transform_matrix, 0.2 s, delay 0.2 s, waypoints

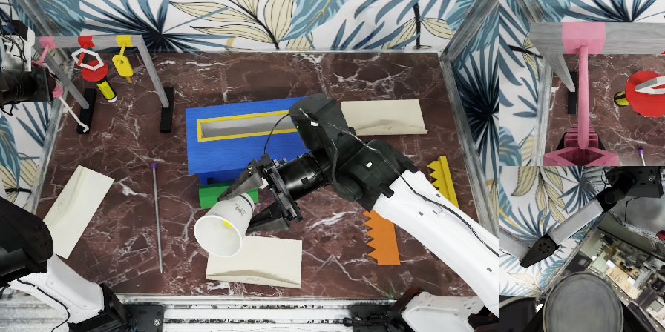R 156 33 335, -41 88 -24, -65 -47 -60, 59. L 467 445 246, 63 1 -78, 1 -100 -1, 22. Camera 3 1 867, 40 2 -92, 0 -100 -2
right matrix: 0.637 -0.652 -0.411 0.156 0.091 -0.466 0.880 0.033 -0.765 -0.598 -0.238 0.335; gripper: 0.059
left matrix: 0.780 0.007 0.626 0.467 0.002 -1.000 0.009 0.445 0.626 -0.006 -0.780 0.246; gripper: 0.022

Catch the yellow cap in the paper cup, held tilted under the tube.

right matrix: 0.636 -0.657 -0.405 0.156 0.082 -0.465 0.882 0.033 -0.767 -0.594 -0.242 0.335; gripper: 0.049
left matrix: 0.783 0.011 0.622 0.471 0.006 -1.000 0.010 0.445 0.622 -0.004 -0.783 0.245; gripper: 0.000
